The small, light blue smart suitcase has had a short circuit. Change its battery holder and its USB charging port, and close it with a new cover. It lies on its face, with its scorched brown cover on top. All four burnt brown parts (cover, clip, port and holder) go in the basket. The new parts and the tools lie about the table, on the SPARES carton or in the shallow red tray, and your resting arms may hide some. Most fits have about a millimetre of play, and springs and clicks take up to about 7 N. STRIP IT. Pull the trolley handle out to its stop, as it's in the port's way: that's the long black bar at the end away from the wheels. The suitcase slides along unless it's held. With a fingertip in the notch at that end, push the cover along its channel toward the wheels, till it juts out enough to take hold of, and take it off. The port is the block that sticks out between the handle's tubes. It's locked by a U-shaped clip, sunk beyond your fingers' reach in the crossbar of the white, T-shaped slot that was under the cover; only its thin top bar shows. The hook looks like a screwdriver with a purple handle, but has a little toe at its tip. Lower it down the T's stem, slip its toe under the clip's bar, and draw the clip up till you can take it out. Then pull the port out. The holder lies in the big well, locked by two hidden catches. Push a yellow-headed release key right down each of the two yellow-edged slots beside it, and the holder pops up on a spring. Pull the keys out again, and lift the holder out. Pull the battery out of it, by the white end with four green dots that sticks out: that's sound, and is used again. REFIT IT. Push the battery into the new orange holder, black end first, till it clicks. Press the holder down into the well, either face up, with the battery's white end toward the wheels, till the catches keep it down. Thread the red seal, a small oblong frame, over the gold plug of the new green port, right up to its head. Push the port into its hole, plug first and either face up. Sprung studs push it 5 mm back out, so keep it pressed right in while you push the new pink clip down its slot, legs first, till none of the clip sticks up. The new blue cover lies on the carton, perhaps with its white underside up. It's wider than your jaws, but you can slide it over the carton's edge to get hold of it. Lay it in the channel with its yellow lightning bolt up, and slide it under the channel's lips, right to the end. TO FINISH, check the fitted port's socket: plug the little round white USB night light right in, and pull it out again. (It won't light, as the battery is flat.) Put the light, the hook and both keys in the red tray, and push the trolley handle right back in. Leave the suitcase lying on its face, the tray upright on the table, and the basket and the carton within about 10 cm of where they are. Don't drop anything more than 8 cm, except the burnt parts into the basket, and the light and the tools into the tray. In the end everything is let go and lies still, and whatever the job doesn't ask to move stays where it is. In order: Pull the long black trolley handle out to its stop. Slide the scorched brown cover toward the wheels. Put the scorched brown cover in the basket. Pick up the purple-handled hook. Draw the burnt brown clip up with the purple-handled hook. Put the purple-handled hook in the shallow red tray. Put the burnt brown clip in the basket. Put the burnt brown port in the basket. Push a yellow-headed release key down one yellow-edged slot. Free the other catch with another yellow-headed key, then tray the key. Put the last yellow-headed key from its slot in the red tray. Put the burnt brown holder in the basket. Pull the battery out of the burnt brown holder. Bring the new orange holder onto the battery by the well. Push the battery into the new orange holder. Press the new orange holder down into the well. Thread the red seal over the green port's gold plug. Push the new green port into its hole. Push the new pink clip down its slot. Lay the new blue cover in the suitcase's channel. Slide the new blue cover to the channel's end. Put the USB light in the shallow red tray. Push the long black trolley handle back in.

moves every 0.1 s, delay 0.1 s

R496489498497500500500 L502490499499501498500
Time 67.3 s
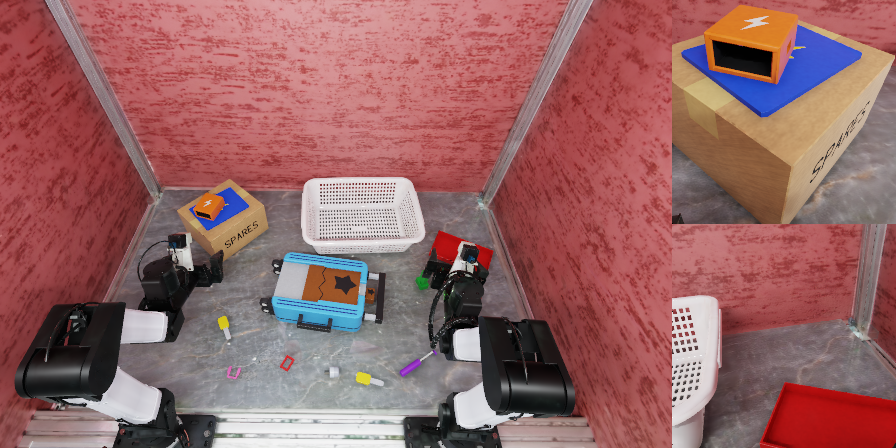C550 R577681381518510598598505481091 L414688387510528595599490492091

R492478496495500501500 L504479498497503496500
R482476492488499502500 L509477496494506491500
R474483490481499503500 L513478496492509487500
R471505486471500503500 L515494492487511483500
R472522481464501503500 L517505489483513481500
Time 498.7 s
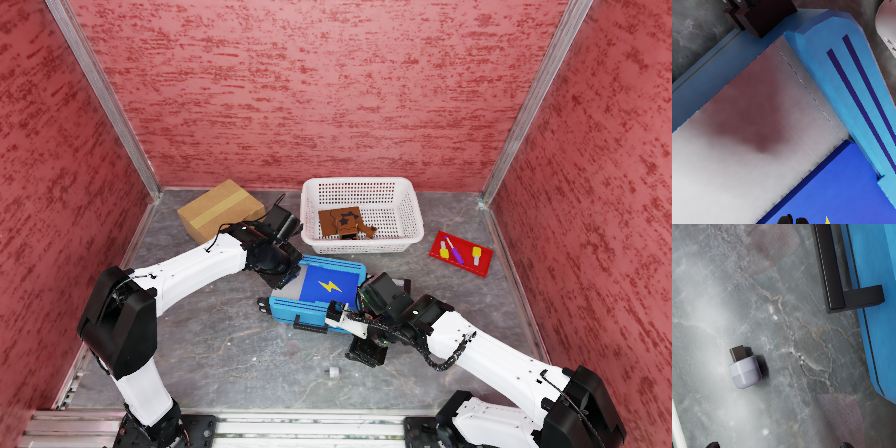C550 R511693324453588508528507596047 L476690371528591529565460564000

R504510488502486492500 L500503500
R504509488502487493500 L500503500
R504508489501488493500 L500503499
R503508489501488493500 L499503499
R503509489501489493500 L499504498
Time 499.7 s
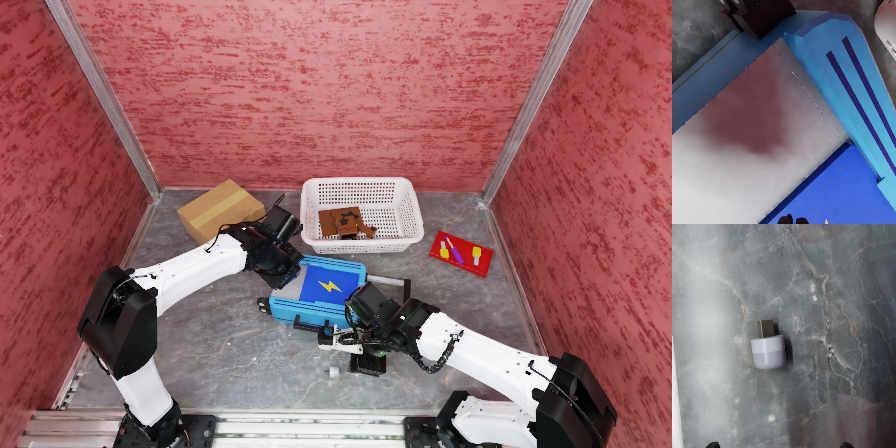C550 R511697320460592504508499600047 L476690371529591529565459564000

R504502495498498498500
R503502496
R502501497
R500501498
hold
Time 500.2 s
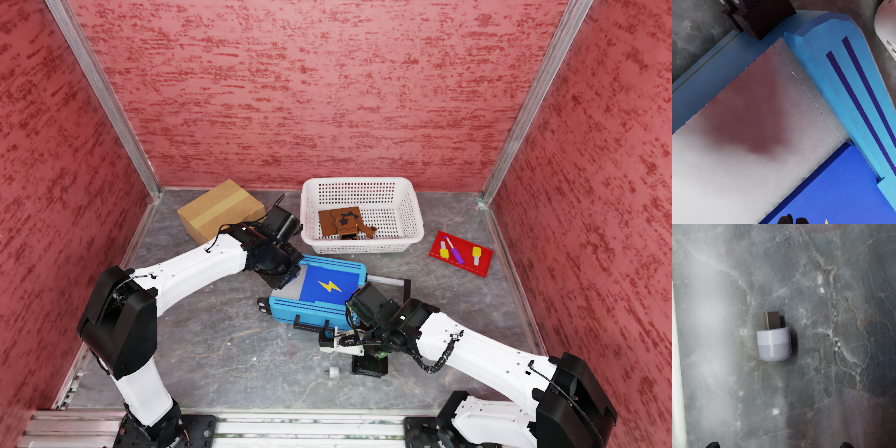C550 R512697319462593502506500600047 L476690371529591529565459564000

hold
hold
hold
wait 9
R493510500501499497500
R486520500501497493500
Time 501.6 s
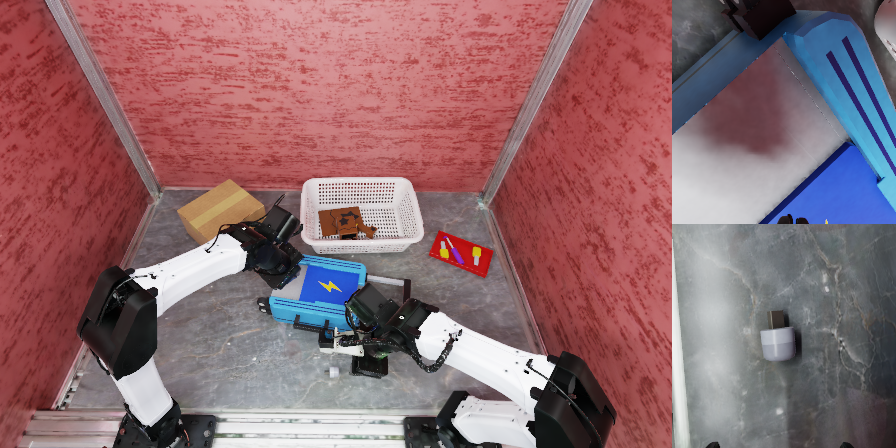C550 R512698318462593500505502600047 L476690371529591529565459564000

R481529501501497490500
R481529506503498491500
R482522510505500493500
R485514512506501496500
R488511512506502498500
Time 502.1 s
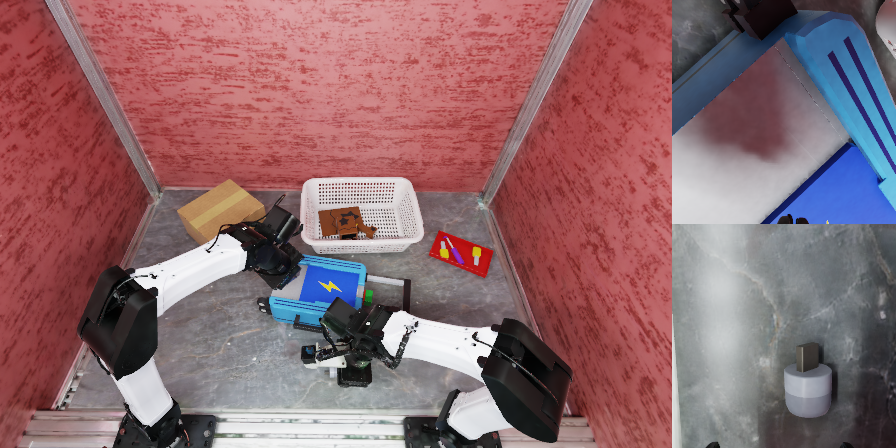C550 R505710316475597495497505600047 L476690371529591529565459564000

R492511510505502499500
R494511509504502498500
R496511507504502498500
R497510506503502498500
R497509506503502499500
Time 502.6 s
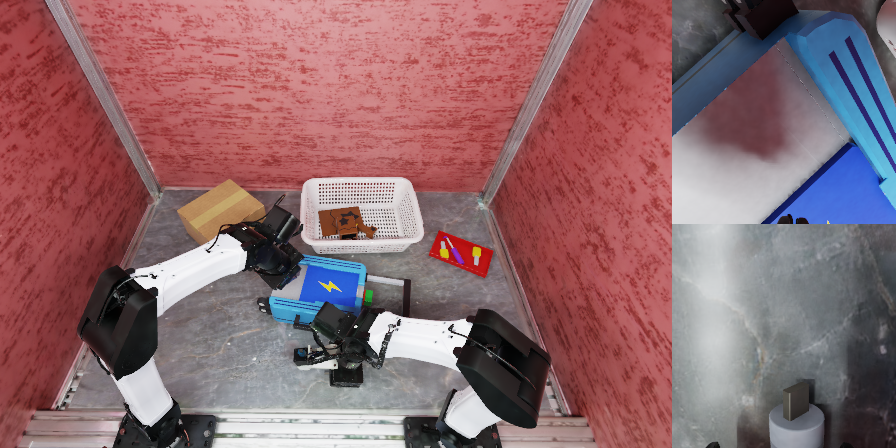C550 R502713317476597497497503600047 L476690371528591529565460564000

R499510506503502499500
R500510505503502499500
R501508505503502499500
R504508503502502498500
R506507502502502497500
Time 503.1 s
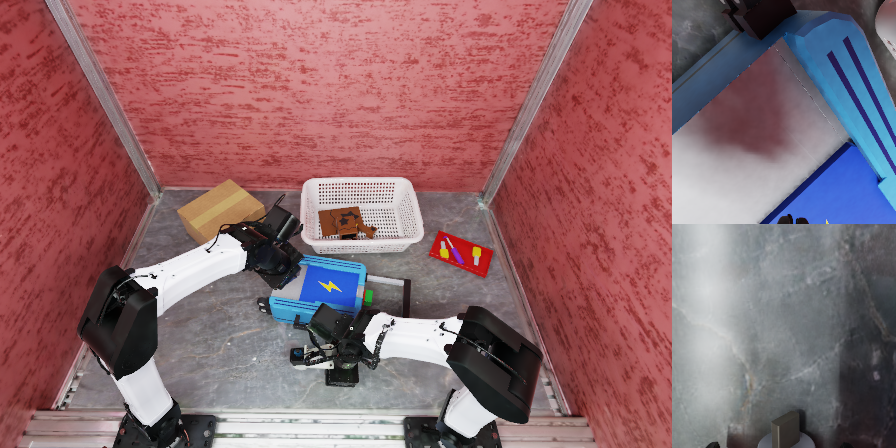C550 R500715318474597498498501600047 L476690371529591529565459564000

R507507502502502497500
R507506502501501497500
R508506502501502497500
R507505501501501497500
R505504501
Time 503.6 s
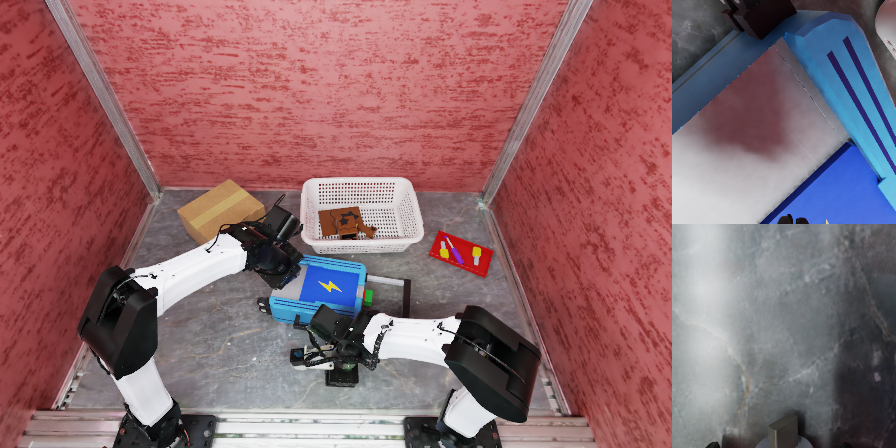C550 R501716318476597499498501600047 L476690371529591529565459564000

R502501502
hold
hold
hold
R500500500500500500481
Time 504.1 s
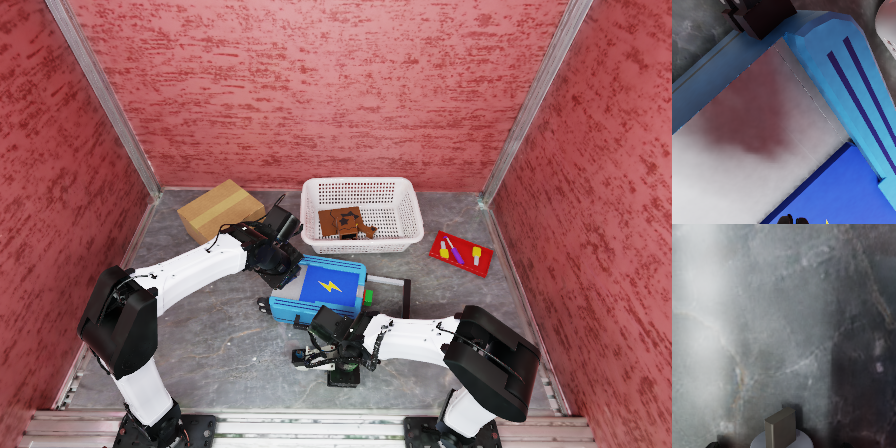C550 R502717318477597500498500600047 L476690371529591529565459564000

R500500500500500500481
R500500500500500500489
hold
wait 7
R500500500500500500493
R500500500500500500493
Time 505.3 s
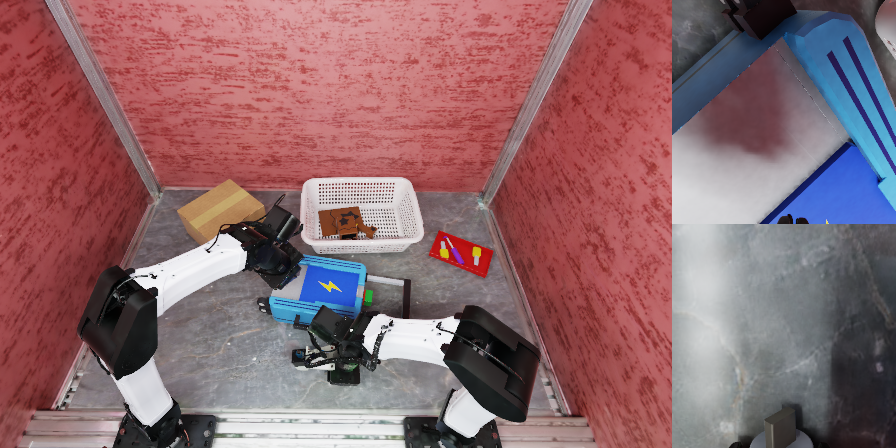C550 R502717318477597500498500600026 L476690371529591529565459564000

hold
hold
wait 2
R500500500500500500495
R500500500500500500495
hold
